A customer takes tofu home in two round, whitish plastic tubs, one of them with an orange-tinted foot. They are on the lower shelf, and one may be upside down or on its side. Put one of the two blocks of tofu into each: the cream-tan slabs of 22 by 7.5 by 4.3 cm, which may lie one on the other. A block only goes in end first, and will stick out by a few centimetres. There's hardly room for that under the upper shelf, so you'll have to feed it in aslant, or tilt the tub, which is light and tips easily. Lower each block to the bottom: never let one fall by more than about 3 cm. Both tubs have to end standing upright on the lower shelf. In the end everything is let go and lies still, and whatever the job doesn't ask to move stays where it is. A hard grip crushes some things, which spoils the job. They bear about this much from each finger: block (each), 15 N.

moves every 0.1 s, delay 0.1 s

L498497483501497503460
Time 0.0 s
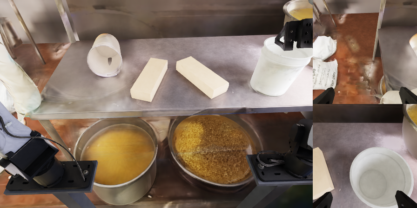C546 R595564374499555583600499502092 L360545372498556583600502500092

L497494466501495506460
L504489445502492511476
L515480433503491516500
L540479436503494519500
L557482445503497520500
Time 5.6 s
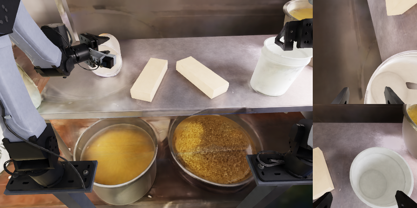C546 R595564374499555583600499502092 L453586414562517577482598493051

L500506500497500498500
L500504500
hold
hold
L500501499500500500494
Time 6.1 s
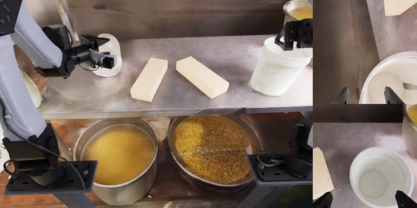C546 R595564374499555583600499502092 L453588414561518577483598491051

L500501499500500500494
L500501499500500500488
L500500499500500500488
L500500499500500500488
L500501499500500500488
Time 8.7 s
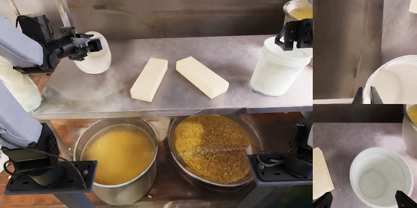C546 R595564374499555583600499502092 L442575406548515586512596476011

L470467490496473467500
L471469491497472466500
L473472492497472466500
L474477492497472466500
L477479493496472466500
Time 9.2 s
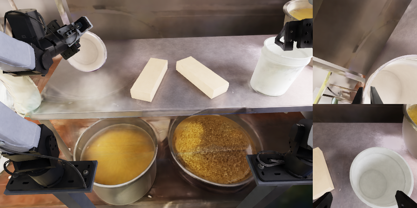C546 R595564374499555583600499502092 L432568403522514596553582476011

L477482493496472465500
L476481494497471465500
L475478496499471466500
L476473498501470467500
L476473498502470467500
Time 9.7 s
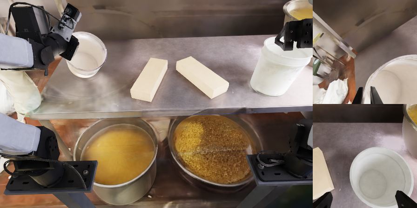C546 R595564374499555583600499502092 L425571401497528596584553488011

L478477497501470467500
L478484497500470467500
L478491496500471467500
L480502497497473469500
L482514498494475471500
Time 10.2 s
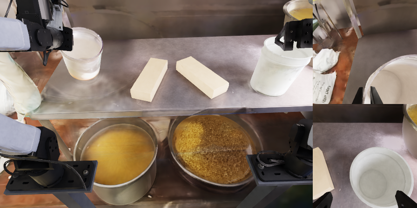C546 R595564374499555583600499502092 L418572399477543587597521515011

L487517499491481477500
L490515500491486483500
L493513500491491488500
L497516498491495491500
L499514497493497493500
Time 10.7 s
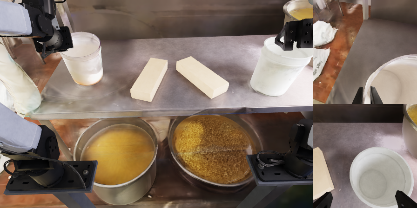C546 R595564374499555583600499502092 L415579400473560576595504531011

L501512495494498495500
L501512495495499496500
L502511495495499496500
L502511495495499496500
L502511495495499496500
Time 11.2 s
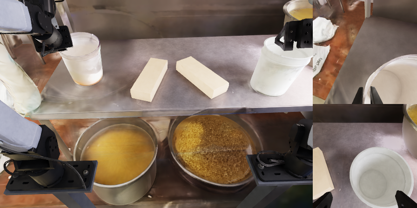C546 R595564374499555583600499502092 L414579400473561574594502533011

L502511495496500497500
L502510495496500498500
L503509496496501498500
L503509496496501499500
L503507497497502499500
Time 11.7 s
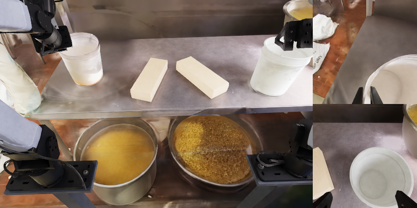C546 R595564374499555583600499502092 L414580400472563573594501535011

L503507497497502499500
L503507497497502499500
L503506498
L502506498
L502506498
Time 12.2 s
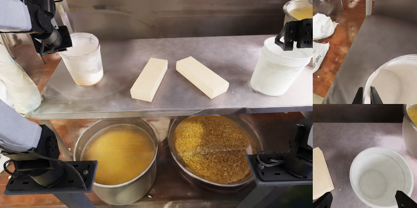C546 R595564374499555583600499502092 L414580400473563573594500535011

L502506497
L502506497
L501505497
L501505497
L501505497
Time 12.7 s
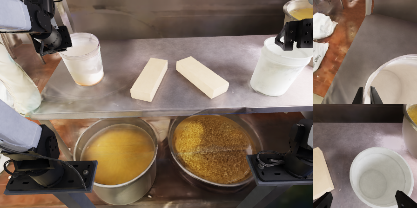C546 R595564374499555583600499502092 L414580400474563573594500534011

L501505497
L501505497
L501505497
L501505497
L501504498
L501505497
L501505497
L501504497498500501540
L501504497499500501540
R499500500 L499497501502499502540
R498501500 L497480510510499503540
R493503500498499500500 L496470514515499504535
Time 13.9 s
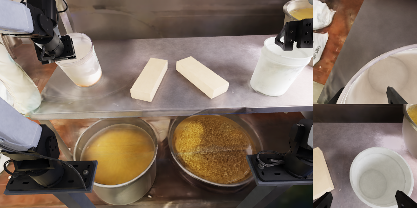C546 R595564374499555583600499502092 L415588395476573564594502533067

R487505499496497500500 L496465514518499505516
R478507499495496500500 L496459514522499506500
R474509498494496500500 L495452515526498508500
R472507499495496500500 L494445516529498509500
R473507500497497500500 L492440517531497510500
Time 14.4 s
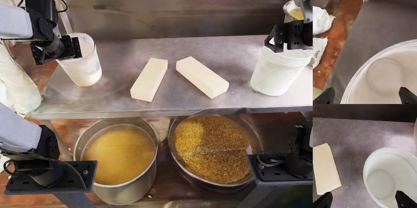C546 R586566374492558581599499510092 L416585395476567570595502531091

R473505504500498500500 L493440516531499509500
R472505507503498500500 L495442515530501508500
R465510520508496500500 L507448511527511503500
R458514532512494499500 L519453507524521498500
R454520542511493499500 L532455500523531495500
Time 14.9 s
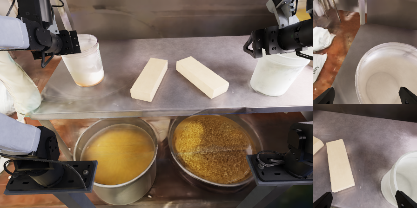C546 R572571376483559579597498522092 L418577396479551583597501524091

R453520548511492500500 L538454496523537494500
R455519550509492501500 L544451490525540495500
R455520549507491501500 L548449485526542496500
R454520546505490501500 L549449477528543497500
R451519546503488502500 L548449471529543498500
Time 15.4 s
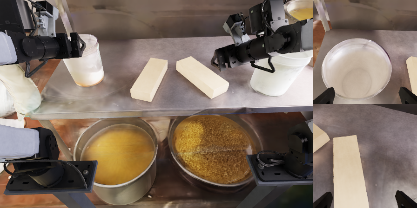C546 R555592390475565572593496536092 L431573389521541589598487483091

R452511545503488503500 L544451468529540500500
R452509541502487504500 L541453466528537501500
R458507532501488503500 L533458468527531502500
R463508526500488503500 L527463470525527502500
R473501516501491503500 L517469480521518503500
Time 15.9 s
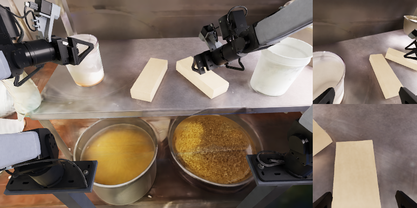C546 R542604403468570563589499546092 L445566377560522577580487442091

R481496510503494503500 L509472489517511504500
R486492506504495502500 L503475495515506504500
R487491506504496502500 L500477498514503504500
R488492506504496502500 L498478500513501504500
R488492506504496502500 L498478501513500504500
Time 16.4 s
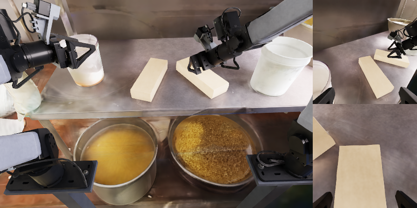C546 R539606405465571561587501549092 L449563372569517570572490432091

R490493505503497501500 L498481501511500504500
R494495504502498501500 L498485501509500503500
R497498502 L498490502506500502500
L499493502504500501500
L500496501
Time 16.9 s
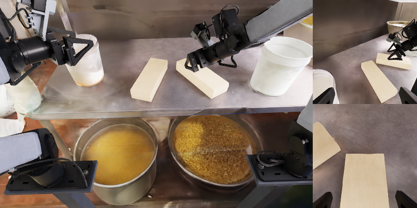C546 R536604407462568562585501552092 L448559372569512571572499431091

hold
hold
hold
hold
R497509506
R493518512
